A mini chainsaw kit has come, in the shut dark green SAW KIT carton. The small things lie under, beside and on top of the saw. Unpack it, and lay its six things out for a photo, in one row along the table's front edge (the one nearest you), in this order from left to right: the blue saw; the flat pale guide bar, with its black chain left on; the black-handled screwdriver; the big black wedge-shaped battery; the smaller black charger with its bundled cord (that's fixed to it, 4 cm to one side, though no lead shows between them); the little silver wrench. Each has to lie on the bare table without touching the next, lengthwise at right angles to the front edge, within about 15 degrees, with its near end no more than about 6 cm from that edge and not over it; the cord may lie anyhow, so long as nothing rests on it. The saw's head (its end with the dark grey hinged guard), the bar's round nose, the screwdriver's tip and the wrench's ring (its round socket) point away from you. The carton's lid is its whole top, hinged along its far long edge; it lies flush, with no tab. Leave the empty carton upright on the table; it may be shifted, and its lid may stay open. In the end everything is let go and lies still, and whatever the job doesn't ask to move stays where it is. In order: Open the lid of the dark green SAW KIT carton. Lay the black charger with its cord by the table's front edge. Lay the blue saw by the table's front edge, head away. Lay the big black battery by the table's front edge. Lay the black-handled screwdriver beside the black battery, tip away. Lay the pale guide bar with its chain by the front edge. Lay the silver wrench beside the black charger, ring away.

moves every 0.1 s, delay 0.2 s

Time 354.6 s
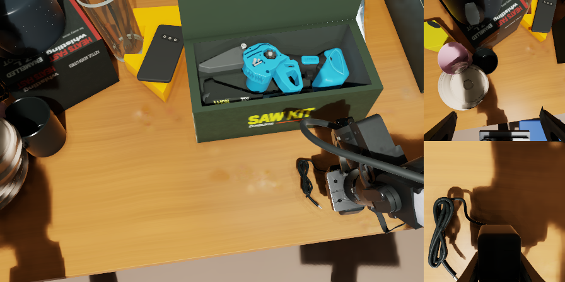C563 R554672313500594535598493519040 L419605321502590544600500496092

R513515494496504493490
R513515494496504493490
R511511495497503494490
R507505498499502496490
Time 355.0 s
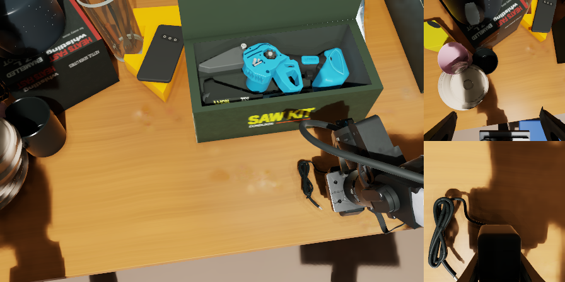C563 R555674312502594534598492518040 L419605321502590544600500496092

R504502499
R502502499
hold
hold
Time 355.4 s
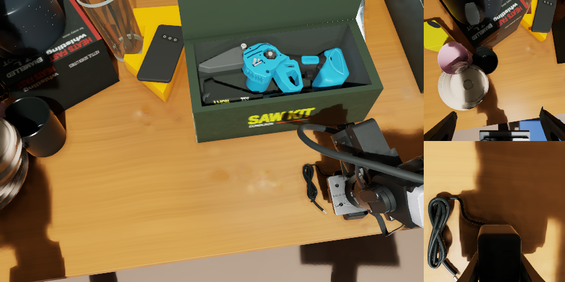C563 R557676311507594532598487516040 L419605321502590544600500496092

hold
hold
R499500500499500500514 L492503493500506500487
R500500500499500500511 L484506487501511500488
R496488506502500502511 L480507484502517500489
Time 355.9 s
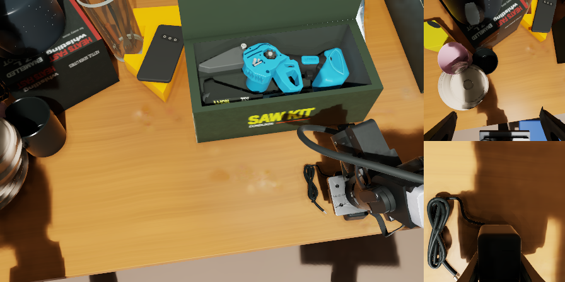C563 R557676311507594532598487516043 L419605321502590544600500496085

R493476512505500503500 L484503485504523500494
R491465512505500503500 L494499491504520500500
R490456512506500503500 L503498496504515500500
R490451516506497503500 L507499499503510499500
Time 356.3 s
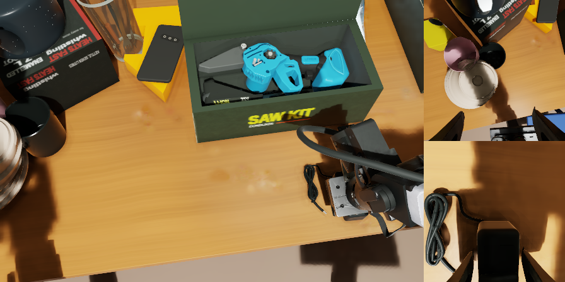C563 R557674311508595530598487516054 L410607316507589544599500484075

R491448520505494502500 L505499498502506499500
R492451522505492501500 L504499498502503499500
R491457530504485500500 L503499497
R491463535502479499500 L503499498
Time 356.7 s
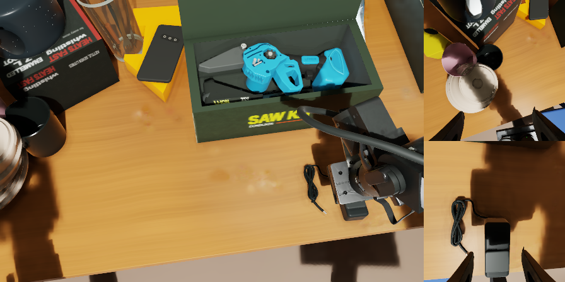C563 R555661314507595532597486519054 L411607316511589545597500477075

R490467540500474498500 L501499499
R490471539499471498500
R489471539500469499500
R488471539501469500500
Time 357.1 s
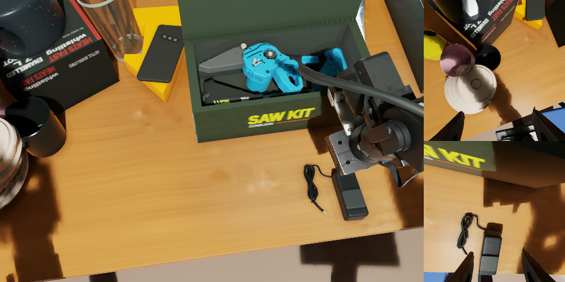C563 R553652324504594533592483535054 L412607316512588546597500476075

R487472539501468500500
R488474540501468500500
R488477541501468500500
R488479541501469500500
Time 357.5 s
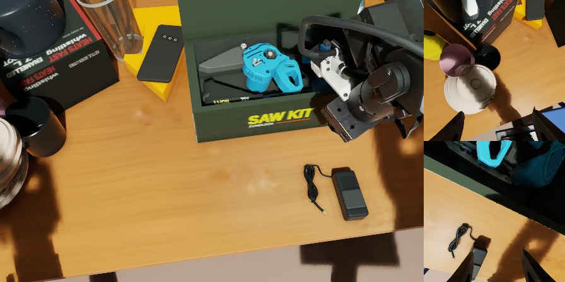C563 R551645337498595532576481562054 L412607315512588546597499476075

R488483540501469500500
R488485540501469501500
R489491539501469501500
R490496539502468501500
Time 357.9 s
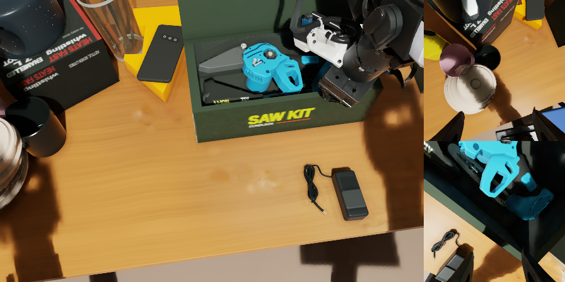C563 R548641350492595529556480581054 L412607315512588546597499476075

R490504536502468501500
R491510533502469501500
R492515528502471501500
R493515523503474501500
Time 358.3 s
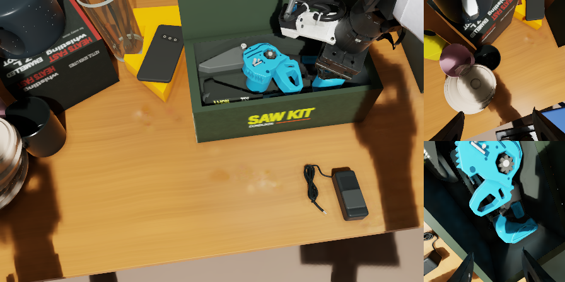C563 R545643362486596525530479593054 L412607315512588546597499476075

R495512519503477501500
R496503514503484502500
R497501513503487503500
R498501512502488503500
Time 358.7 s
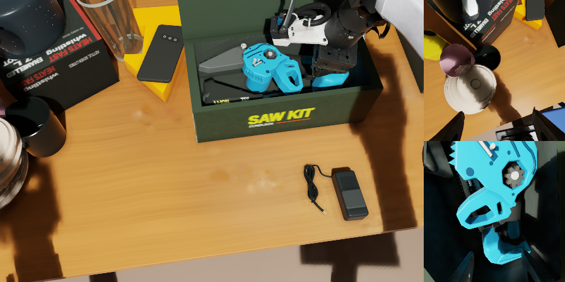C563 R543650367484596522508479597054 L412607316512588546597500476075

R498503512501489503500
R499505510500490503500
R499505509500491504500
R499503509501492504500
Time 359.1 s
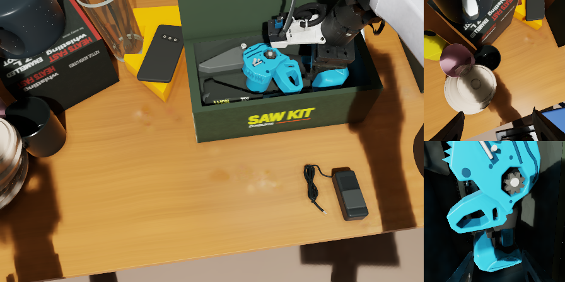C563 R543652370483596522498478597054 L412607316512588546597500476075

R499502509501492504500
R499501508501493504500
R499500506501495504500
R500498504500497504500
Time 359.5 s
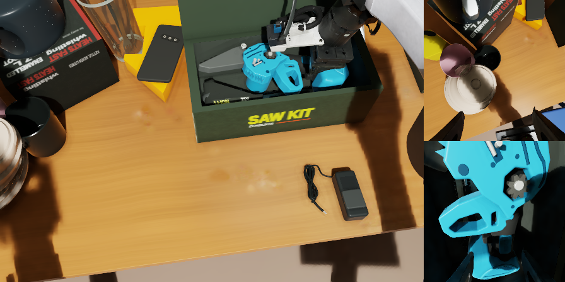C563 R542654371481596521492477597054 L412607316512588546597500476075

R501497504500498504500
R501497504500498504500
R501497504500499504500
R501497504500499504500
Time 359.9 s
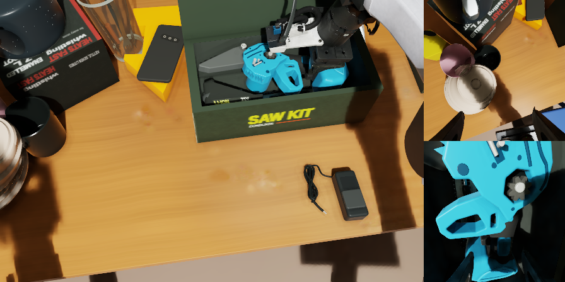C563 R542655372481596521490477597054 L412607316512588546597500476075

R501497503500499503500
R500498501
hold
hold
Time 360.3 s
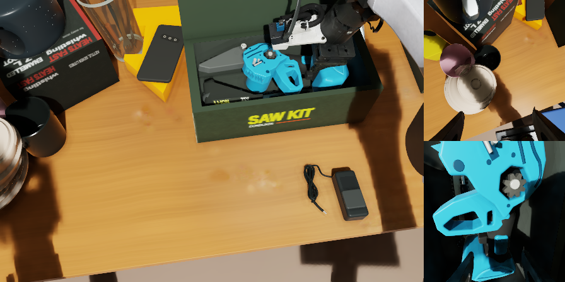C563 R543654373479595521490477597054 L412607316512588546597500476075

hold
hold
hold
R497508503
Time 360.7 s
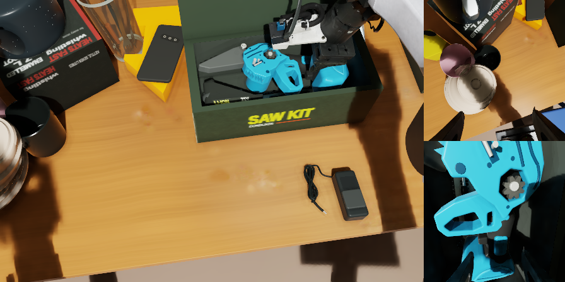C563 R542654373478595521490477597054 L412607316512588546597500476075

R493514505
R492517506
R492516506
R492512504
R491509504501499500500
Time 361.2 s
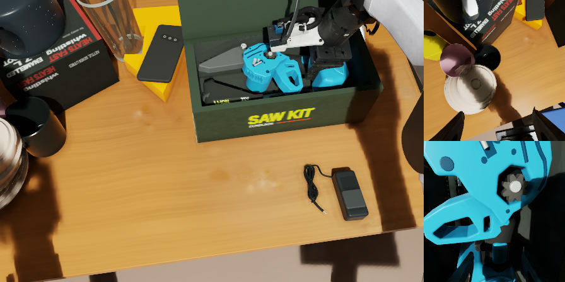C563 R542658374478595520490477597054 L412607316512588546597500476075

R490506503
R492506502
R493507503501500499500
R494507503
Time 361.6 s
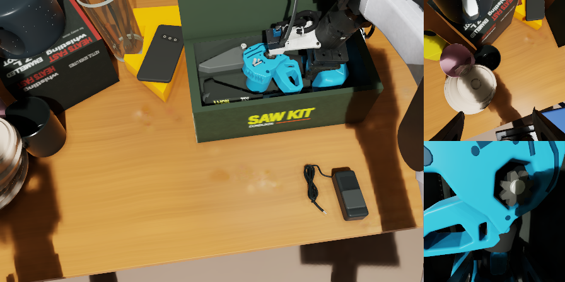C563 R542661375478595520490477597054 L412607316512588546597500476075

R494507502
R494504501
R494502500
R494502500
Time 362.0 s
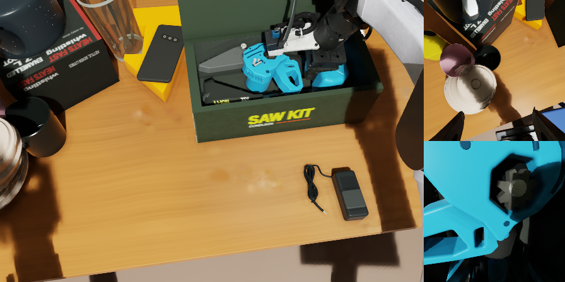C563 R541663376478595520490477597054 L412607316512588546597500476075

R494502500
R494502500
R495502499
R498502499
R501502499
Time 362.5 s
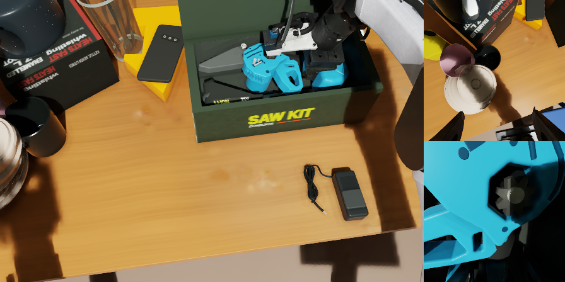C563 R540663376478595521489476596054 L412607316512588546597500476075

R501502499
R501502499
R501502498
R500502498
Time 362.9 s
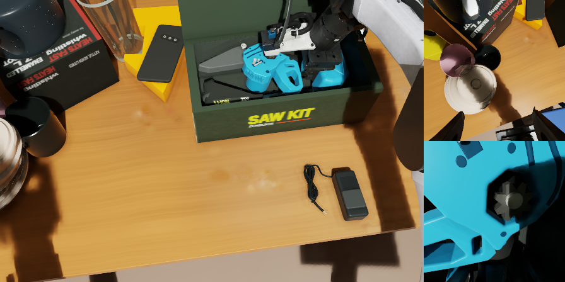C563 R540663377478595521489476596054 L412607316512588546597500476075

R500502498
R500502498
R500502498
R500501498
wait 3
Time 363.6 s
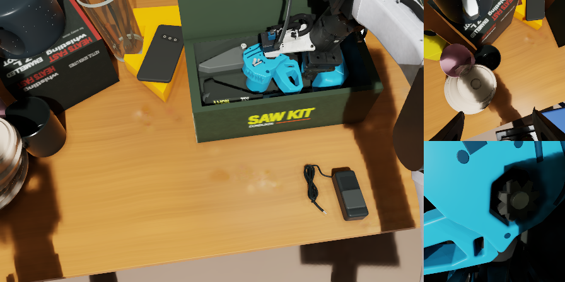C563 R540664376479596521489477597054 L412607316512588546597500476075

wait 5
R500499500500500501460
R499499500500500501460
R499498501500500501462
R499498501500500501462
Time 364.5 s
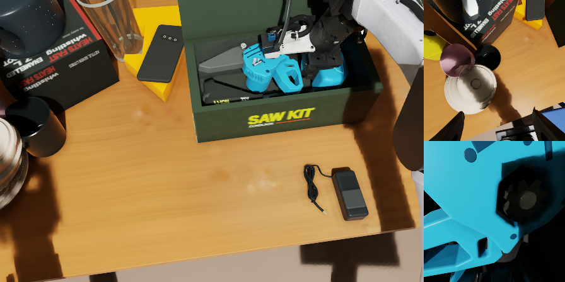C563 R540664376479596520489477597039 L412607316512588546597500476075

R499498502501500501462
R499490505502500501490
R498482508504500502490
R498472508504500502490
R498462506504500502490
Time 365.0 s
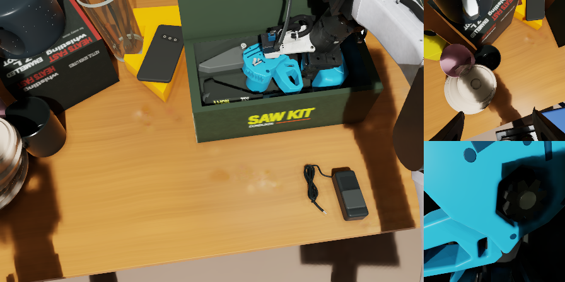C563 R540664376479596520489477597039 L412607316512588546597500476075

R497438505509501502490
R496416506515501503490
R495422509516501504490
R497418503517501504490
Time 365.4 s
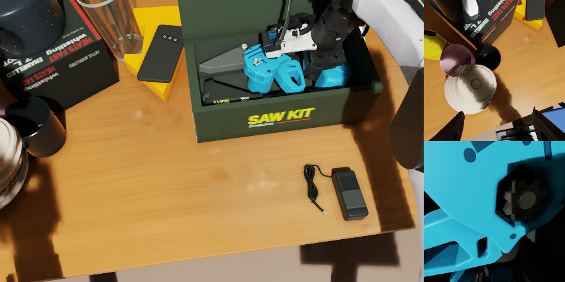C563 R541661373481597515489483598039 L412607316512588546597500476075

R498426502516501504490
R500416496517502503490
R500422498517502504490
R501413496519502504490
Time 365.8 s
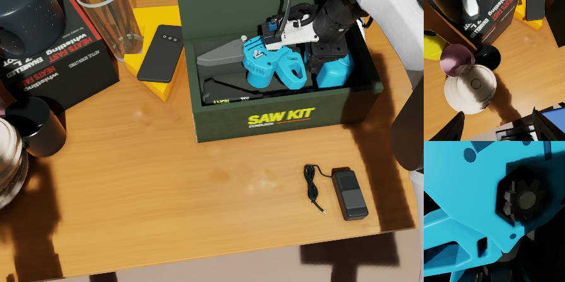C563 R540653373481596519490479597039 L412607316512588546597500476075

R501425497516502504490
R503419496518502503490
R503430497516502503490
R502435500516502503490
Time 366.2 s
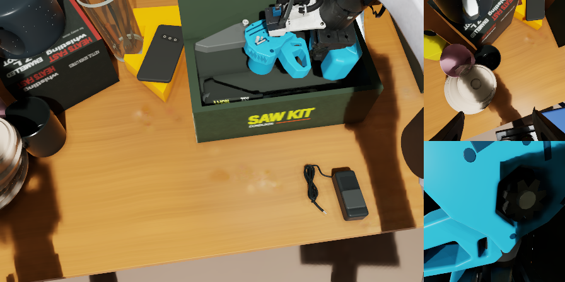C563 R541643372481595524491474596039 L412607316512588546597500476075

R501439501515501503490
R500442501514501503490
R500444501514501503490
R499443503515501504490
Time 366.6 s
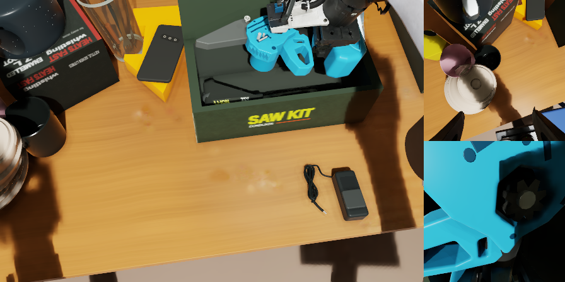C563 R541641371481595525491473596039 L412607316512588546597500476075

R499447502514501504490
R499455502512500503490
R500469500508500502490
R500487500503500501490
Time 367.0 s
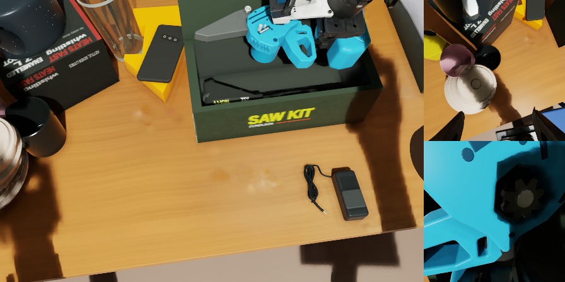C563 R541632372480592533492465593038 L412607316512588546597500476075

R500503500
R500510500
R500511500497500499490
R500511500
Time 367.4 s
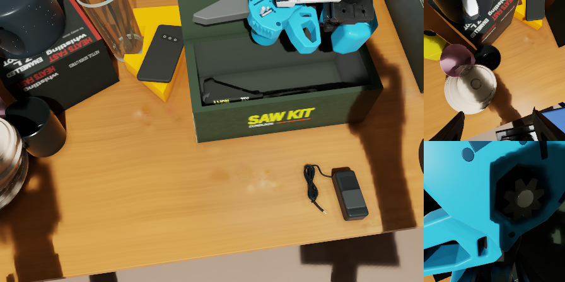C563 R541624372479589540493458591038 L412607316512588546597500476075

R500511500
R500510500
R500510500
R500510501
R500509501
R500509501
R500507501
R500503500
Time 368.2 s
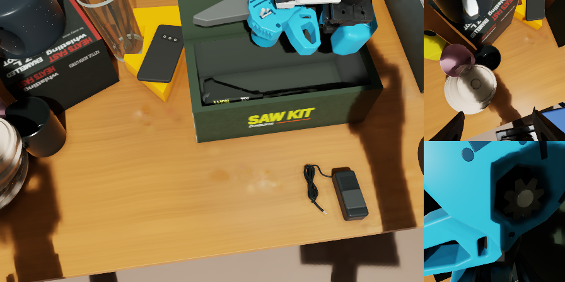C563 R541625372479590538493460591038 L412607316512588546597500476075

hold
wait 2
R489501490498505501490
R479502479495510501490
R470500470493514502490
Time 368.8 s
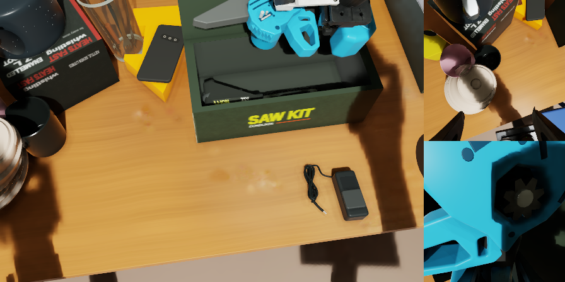C563 R541627372479590538493460592038 L412607316512588546597500476075

R467486467497517504490
R469476467500520505490
R478469472503521505490
R480467474505523506490
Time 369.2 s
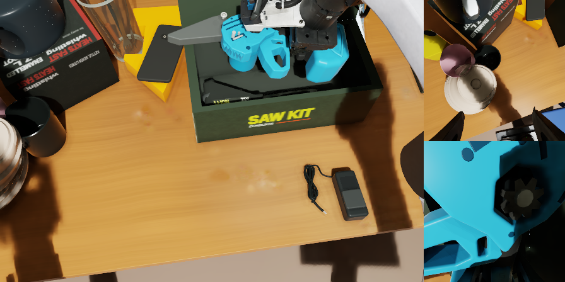C563 R529634364484594528502472596038 L412607316512588546597500476075

R480470474505524506490
R483474476504522505490
R480478475503522506490
R480480475503523506490
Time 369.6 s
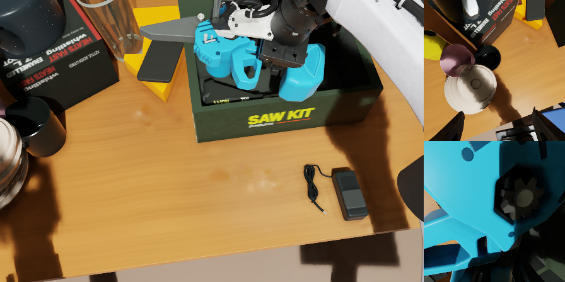C563 R518631355486594530520473594038 L412607316512588546597500476075

R484479478503522506490
R483480478503522506490
R482481476503524506490
R486482479503522505490
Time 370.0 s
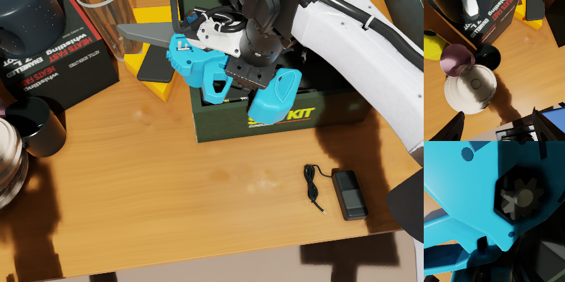C563 R508632347488595529537477590038 L412607316512588546597500476075

R483482479504522506490
R480481480504523507490
R484481485505522507490
R482485484504522507490
